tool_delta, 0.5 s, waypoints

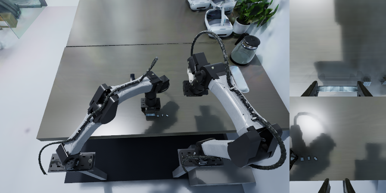R 218 642 414, -2 95 30, 100 1 3, 22. L 37 811 391, 2 97 -22, 100 -2 2, 53. Camera 833, 1 85 52, 100 -1 0

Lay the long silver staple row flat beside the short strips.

R501500499500500500501 L496495509502494498495
